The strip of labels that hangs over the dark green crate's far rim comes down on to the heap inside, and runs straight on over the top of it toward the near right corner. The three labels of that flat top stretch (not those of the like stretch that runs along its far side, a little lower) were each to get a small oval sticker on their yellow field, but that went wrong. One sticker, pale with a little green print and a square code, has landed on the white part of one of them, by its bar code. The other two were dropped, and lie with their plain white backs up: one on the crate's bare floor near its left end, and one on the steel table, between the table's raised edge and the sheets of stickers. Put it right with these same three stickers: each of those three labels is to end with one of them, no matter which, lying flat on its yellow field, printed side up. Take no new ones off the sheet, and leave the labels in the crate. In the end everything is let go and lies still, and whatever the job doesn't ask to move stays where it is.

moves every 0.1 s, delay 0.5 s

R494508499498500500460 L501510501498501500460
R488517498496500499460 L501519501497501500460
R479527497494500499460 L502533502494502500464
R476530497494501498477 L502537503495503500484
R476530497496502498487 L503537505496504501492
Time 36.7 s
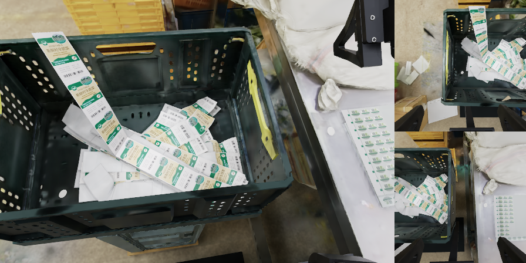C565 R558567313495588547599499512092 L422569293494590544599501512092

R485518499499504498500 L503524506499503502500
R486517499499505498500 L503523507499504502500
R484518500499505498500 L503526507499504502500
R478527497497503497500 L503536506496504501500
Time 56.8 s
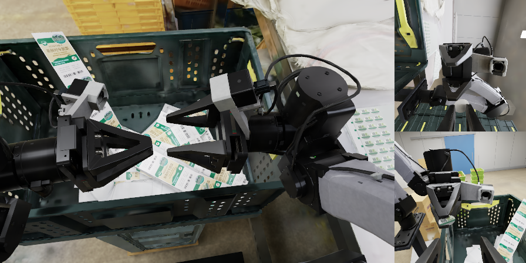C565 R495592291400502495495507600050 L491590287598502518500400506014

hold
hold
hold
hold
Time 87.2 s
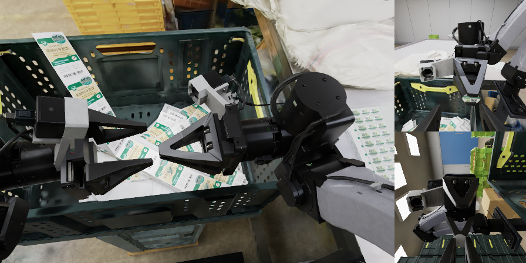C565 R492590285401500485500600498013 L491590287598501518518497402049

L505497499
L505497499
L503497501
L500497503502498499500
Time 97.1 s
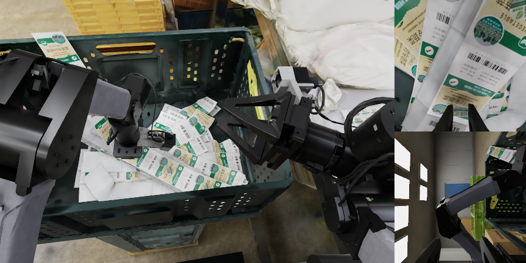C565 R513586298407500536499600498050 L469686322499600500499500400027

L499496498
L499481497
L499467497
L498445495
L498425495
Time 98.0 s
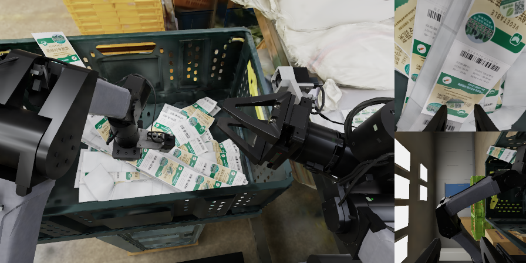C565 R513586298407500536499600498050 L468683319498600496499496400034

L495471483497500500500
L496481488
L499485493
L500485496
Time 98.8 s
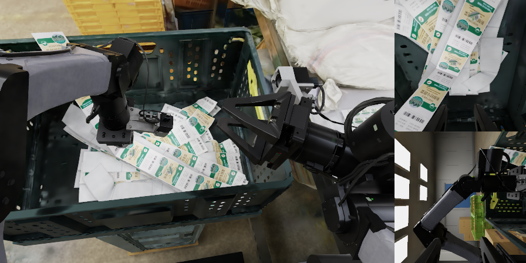C565 R513586298407500536499600498050 L468655317498600497500497400034

L501497499
L500501498
L501502498
hold
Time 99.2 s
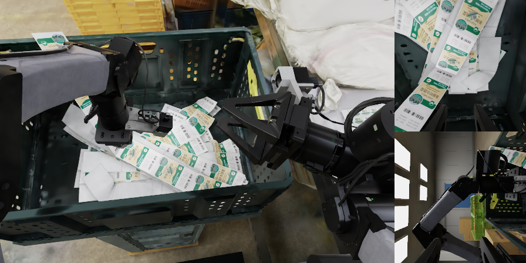C565 R513586298407500536499600498050 L468653317498600498500498400034

hold
hold
hold
hold
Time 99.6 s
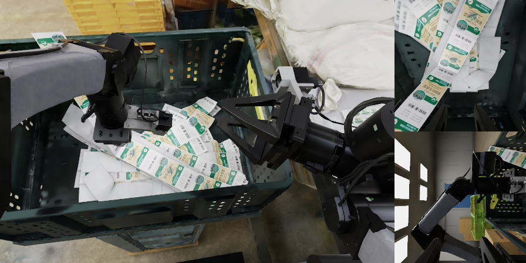C565 R513586298407500536499600498050 L468651317499600499499499400034

hold
hold
hold
hold
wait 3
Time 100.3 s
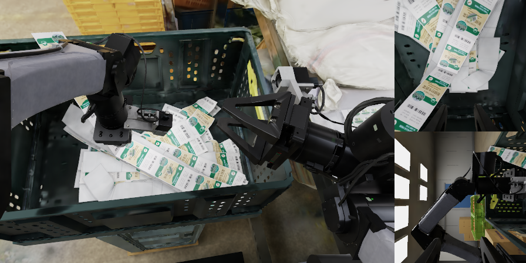C565 R513586298407500536499600498050 L468651316499600499499499400034

hold
hold
hold
hold
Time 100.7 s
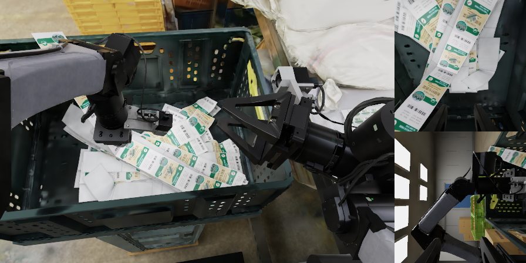C565 R513586298407500536499600498050 L468651316499600499499499400034

done
